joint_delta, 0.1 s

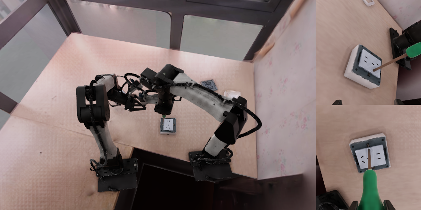R joints 48 92 92 -90 0 -21, 188 -25 200, 0 1 -100, 93 -36 0, 25. L joints -2 114 74 -85 64 84, 264 72 127, -28 -89 -36, -75 -3 66, 50. Camera -142 23 865, 48 -3 -88, -10 -99 -2

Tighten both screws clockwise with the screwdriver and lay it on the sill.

R501499499501500497475 L500500500500500500499
